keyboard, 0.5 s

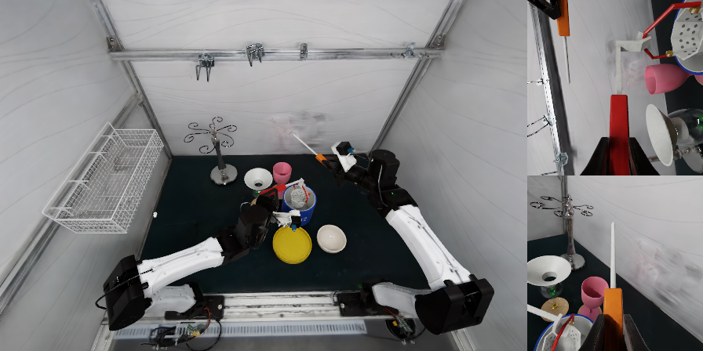R 217 533 508, -62 23 75, 71 -24 66, 18. L 33 599 418, 39 14 91, -16 98 -8, 18. Camera 888, 0 77 64, 100 0 0

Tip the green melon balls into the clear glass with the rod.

R> x18 L> d6 f55 w4 k3 j6 x18
